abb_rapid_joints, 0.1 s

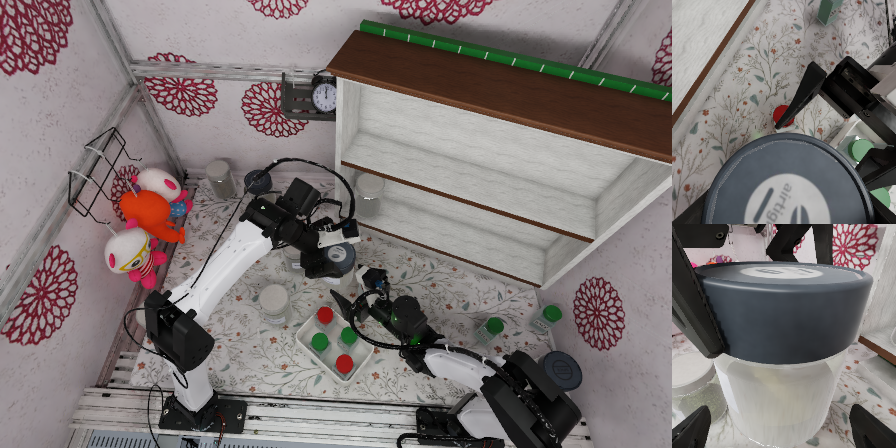R joints 41 81 24 50 -6 1, 290 -27 182, 67 73 -11, 74 -68 0, 93. L joints -31 107 108 -65 31 46, 319 4 246, 5 -64 -77, -100 -8 0, 87. Camera -91 -3 982, 57 2 -82, 5 -100 1
T_ROB_R: MoveAbsJ [40.8,81.1,24.2,49.8,-6.5,0.8], vmax, fine, tool0;
T_ROB_R: g_MoveTo 93.2;
T_ROB_L: MoveAbsJ [-31.0,106.8,107.9,-65.3,31.4,46.1], vmax, fine, tool0;
T_ROB_L: g_MoveTo 87.4;

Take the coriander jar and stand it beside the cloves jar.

T_ROB_R: MoveAbsJ [41.1,85.4,27.8,53.1,-4.9,0.8], vmax, fine, tool0;
T_ROB_L: g_MoveTo 74.1;
